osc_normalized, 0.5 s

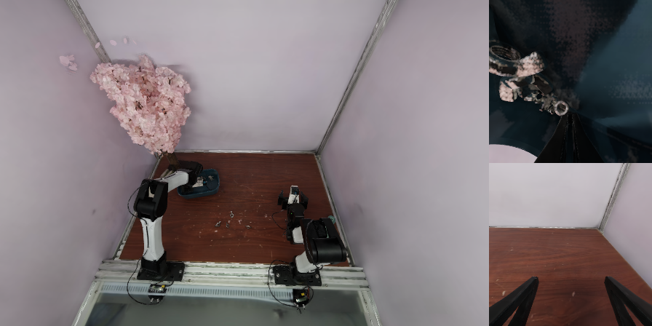R 363 -318 111, 97 -13 -22, -12 -99 7, 93. L 451 316 24, 29 52 -80, -90 -15 -42, 8. Camera -101 -86 930, 63 3 -77, 3 -100 -1

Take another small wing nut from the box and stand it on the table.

[0.000, 0.000, 0.000, 0.000, 0.000, 0.000, -0.99, -0.003, 0.002, 0.233, 0.001, 0.004, 0.000, 1.00]
